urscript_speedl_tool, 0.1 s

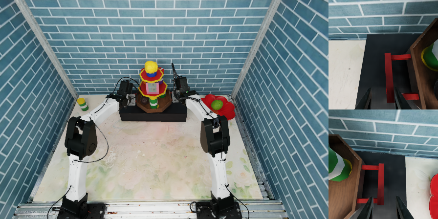R 99 729 717, -5 69 73, 99 -4 10, 31. L -215 743 697, -8 69 72, 100 5 6, 31. Camera 890, 1 77 64, 100 -1 0

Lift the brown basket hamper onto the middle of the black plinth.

speedl(in_tool([0.067, 0.064, -0.147, -0.02, 0.30, 0.17]), a=5) # right
rq_move(167) # right
speedl(in_tool([0.095, -0.059, -0.164, -0.06, 0.36, -0.25]), a=5) # left
rq_move(168) # left
